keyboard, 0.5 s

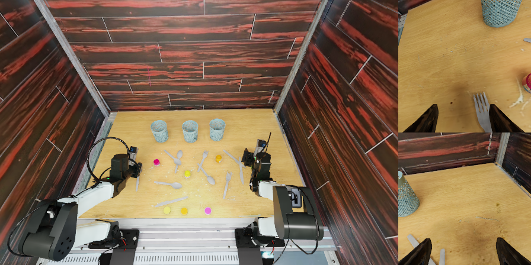R 270 773 485, 12 37 92, 99 6 -16, 78. L -349 809 444, -7 63 77, 95 27 -13, 60. Camera 881, -1 78 62, 100 1 0

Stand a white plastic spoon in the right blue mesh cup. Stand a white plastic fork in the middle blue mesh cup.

R> a30 f8 s21 k14 e1 j3 x17 L> d48 r1 s21 k9 e16 j7 x9
